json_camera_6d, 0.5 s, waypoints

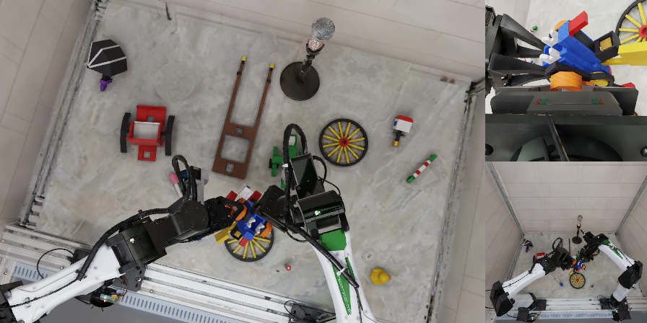R 43 114 904, -53 17 83, -75 -55 -37, 32. L -20 109 892, 72 -15 68, -60 37 71, 35. Camera 1139, 0 -13 -99
{"right": {"position": [0.043, 0.114, 0.904], "rotation": [-0.394, 0.822, -0.412, -0.754, -0.545, -0.366], "gripper": 0.032}, "left": {"position": [-0.020, 0.109, 0.892], "rotation": [0.357, 0.918, -0.175, -0.597, 0.368, 0.713], "gripper": 0.035}}

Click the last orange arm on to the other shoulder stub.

{"right": {"position": [0.041, 0.110, 0.903], "rotation": [-0.390, 0.828, -0.403, -0.746, -0.541, -0.389], "gripper": 0.019}, "left": {"position": [-0.017, 0.110, 0.894], "rotation": [0.358, 0.916, -0.183, -0.592, 0.374, 0.714], "gripper": 0.023}}
